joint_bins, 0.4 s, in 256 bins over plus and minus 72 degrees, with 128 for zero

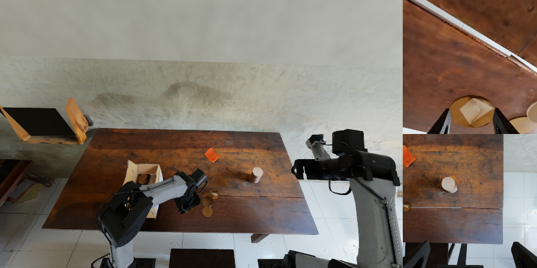R joints -12 77 98 -85 -5 -11, 275 -353 315, 45 0 -89, 0 -100 0, 95. L joints -41 108 67 -49 4 -71, 237 85 24, -4 -5 -100, 48 -88 2, 49. Camera -49 47 867, 67 -2 -74, 0 -100 3

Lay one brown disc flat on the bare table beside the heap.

128 128 128 128 128 128 255 127 131 127 130 126 127 113
